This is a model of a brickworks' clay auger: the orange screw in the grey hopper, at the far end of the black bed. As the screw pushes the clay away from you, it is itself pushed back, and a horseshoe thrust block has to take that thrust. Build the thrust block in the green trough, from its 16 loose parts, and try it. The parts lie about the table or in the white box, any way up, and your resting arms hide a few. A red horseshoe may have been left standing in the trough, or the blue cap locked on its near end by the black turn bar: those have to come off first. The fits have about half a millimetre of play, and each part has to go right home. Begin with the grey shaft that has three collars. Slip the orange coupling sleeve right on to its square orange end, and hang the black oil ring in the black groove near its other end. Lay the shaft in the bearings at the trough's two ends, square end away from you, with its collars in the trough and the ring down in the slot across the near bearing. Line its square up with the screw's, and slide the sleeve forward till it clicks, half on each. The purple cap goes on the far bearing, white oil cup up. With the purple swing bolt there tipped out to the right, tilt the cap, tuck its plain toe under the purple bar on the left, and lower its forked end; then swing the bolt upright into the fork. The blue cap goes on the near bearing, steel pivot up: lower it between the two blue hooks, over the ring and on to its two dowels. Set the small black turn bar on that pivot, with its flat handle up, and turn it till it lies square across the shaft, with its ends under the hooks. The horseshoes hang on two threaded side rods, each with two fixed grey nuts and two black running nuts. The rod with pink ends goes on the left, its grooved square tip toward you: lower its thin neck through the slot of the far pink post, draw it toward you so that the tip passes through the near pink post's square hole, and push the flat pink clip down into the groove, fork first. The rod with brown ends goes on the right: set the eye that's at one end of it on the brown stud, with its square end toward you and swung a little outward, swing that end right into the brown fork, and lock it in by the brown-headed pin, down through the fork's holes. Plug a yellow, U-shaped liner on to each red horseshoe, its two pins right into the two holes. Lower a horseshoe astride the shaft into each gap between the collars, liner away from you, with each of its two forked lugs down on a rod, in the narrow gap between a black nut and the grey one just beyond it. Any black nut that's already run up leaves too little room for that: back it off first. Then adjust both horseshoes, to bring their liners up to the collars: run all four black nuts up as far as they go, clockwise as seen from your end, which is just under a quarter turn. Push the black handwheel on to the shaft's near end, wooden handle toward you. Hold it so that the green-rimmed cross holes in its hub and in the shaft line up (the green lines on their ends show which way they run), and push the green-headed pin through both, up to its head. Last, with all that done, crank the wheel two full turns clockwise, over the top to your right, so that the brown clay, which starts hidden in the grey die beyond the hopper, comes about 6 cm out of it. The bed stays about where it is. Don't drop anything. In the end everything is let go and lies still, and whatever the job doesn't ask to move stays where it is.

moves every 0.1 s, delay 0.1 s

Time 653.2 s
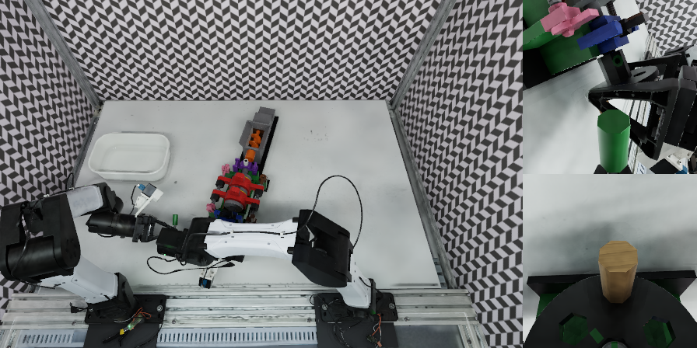C559 R472704324511586550403498525104 L442694325595531499528415456005

hold
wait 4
R499486494 L504487513506499501496
R497472489500501501500 L508474526513499502496
R497462487 L512465534518498502496
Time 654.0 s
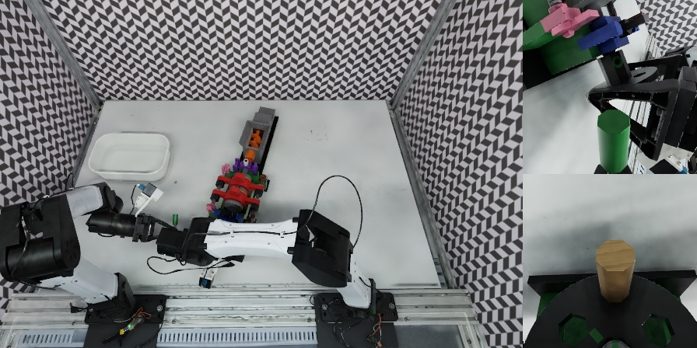C559 R472702324511586550403498525104 L443692326594533499529417452005

R498459484 L515462537518497501496
R507461487494504505500 L516466533516496500496
R513462491488508508500 L517468532515496499496
R516463495483512512500 L516472530516496500496
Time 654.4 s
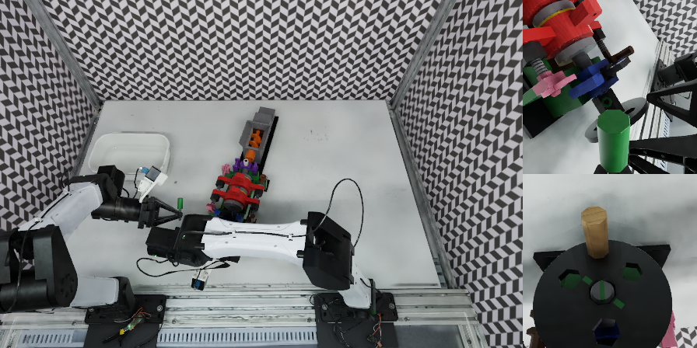C559 R471691320507588547404494526104 L448682334593537506532428438005

R515464498480514515500 L516475530516495501496
R515470499479514516500 L516476529518495501496
R514475497478513516500 L515477528519495502496
R513479495478512516500 L515480525520495502496
